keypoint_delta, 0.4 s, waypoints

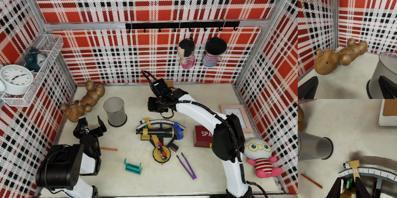R 5 733 551, -39 82 41, 92 37 13, 24. L -312 745 477, -34 5 94, 94 -8 34, 93. Camera 898, -1 77 64, 100 1 0

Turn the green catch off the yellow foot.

R464527469516524457509518449
